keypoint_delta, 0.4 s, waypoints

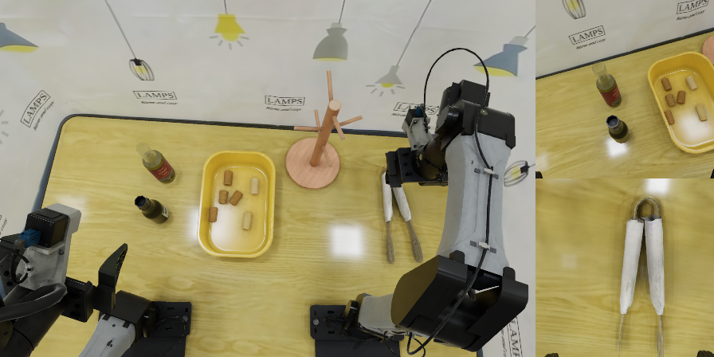R 281 687 216, -3 100 1, 100 3 4, 77. L -243 481 62, 17 63 76, 95 11 -30, 92. Camera 840, 0 95 30, 100 0 0

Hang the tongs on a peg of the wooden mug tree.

R517545515509499468500497470 L457530427525455516528460527
